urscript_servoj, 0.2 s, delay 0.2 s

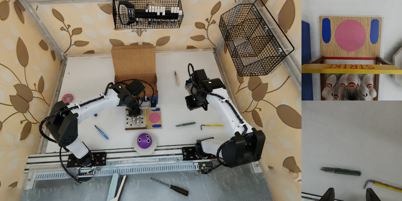R joints 10 70 61 -71 -1 -5, 221 -266 144, 17 5 -98, 25 -97 0, 40. L joints -48 98 73 -50 13 40, 215 7 98, -1 -34 -94, -100 0 1, 11. Camera -141 -33 889, 48 -2 -88, -6 -100 -1
servoj([0.1704, 1.2171, 1.0645, -1.2371, -0.0114, -0.0803]) # right
rq_move(145) # right
servoj([-0.8377, 1.7024, 1.2721, -0.8746, 0.2315, 0.7006]) # left
rq_move(225) # left

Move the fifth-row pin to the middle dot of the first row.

servoj([-0.8357, 1.7087, 1.2783, -0.8695, 0.2257, 0.7043]) # left
rq_move(247) # left
